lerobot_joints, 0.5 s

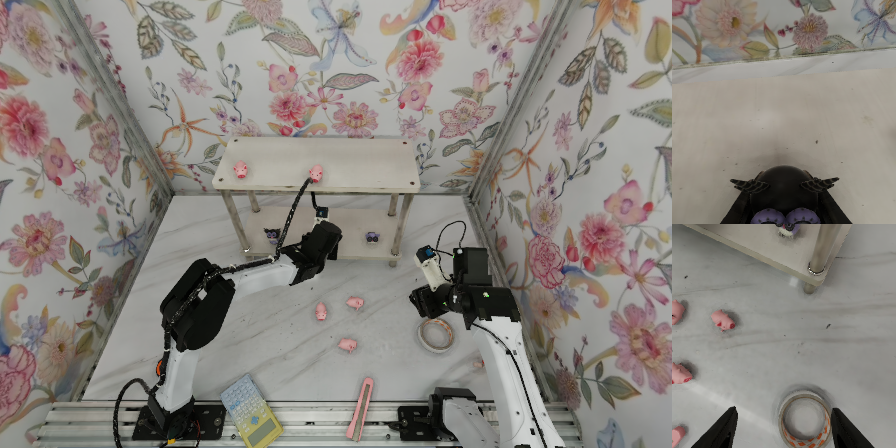R joints -3 56 53 -56 -15 -23, 245 -271 173, 51 24 -83, 42 -91 0, 65. L joints -44 121 85 -3 -30 -22, 463 -18 110, 84 -10 -53, -13 -99 -1, 40. Camera -125 -57 876, 64 0 -77, 0 -100 0
{"right_j1.pos": -2.7, "right_j2.pos": 56.0, "right_j3.pos": 52.9, "right_j4.pos": -55.6, "right_j5.pos": -14.7, "right_j6.pos": -23.1, "right_grip.pos": 70, "left_j1.pos": -44.2, "left_j2.pos": 120.6, "left_j3.pos": 84.7, "left_j4.pos": -2.6, "left_j5.pos": -30.2, "left_j6.pos": -21.5, "left_grip.pos": 44}

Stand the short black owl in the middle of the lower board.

{"right_j1.pos": -2.7, "right_j2.pos": 56.0, "right_j3.pos": 52.9, "right_j4.pos": -55.6, "right_j5.pos": -14.7, "right_j6.pos": -23.1, "right_grip.pos": 71, "left_j1.pos": -44.8, "left_j2.pos": 124.4, "left_j3.pos": 84.4, "left_j4.pos": 5.0, "left_j5.pos": -36.9, "left_j6.pos": -23.9, "left_grip.pos": 38}
